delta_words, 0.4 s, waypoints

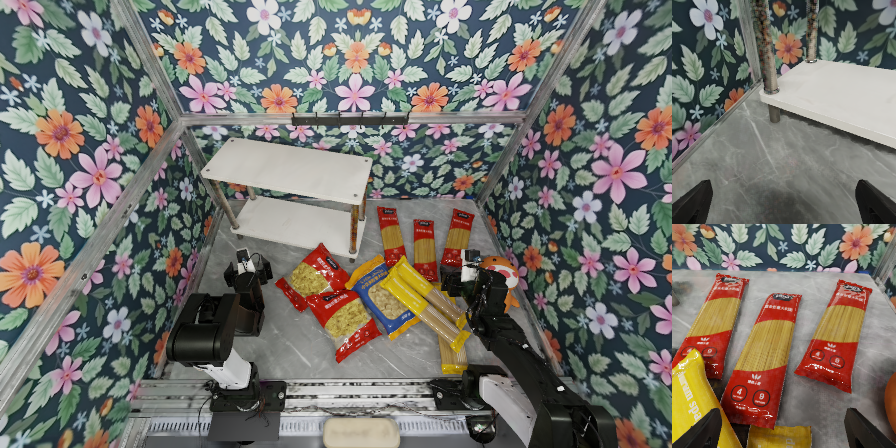R 367 760 429, -4 43 90, 100 1 4, 79. L -304 792 479, -34 20 92, 94 8 33, 95. Camera 897, -1 78 63, 100 1 0

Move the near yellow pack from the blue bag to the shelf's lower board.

R left 50 down 7 near 102 tipnear 16 ccw 31 tipright 6 close 1
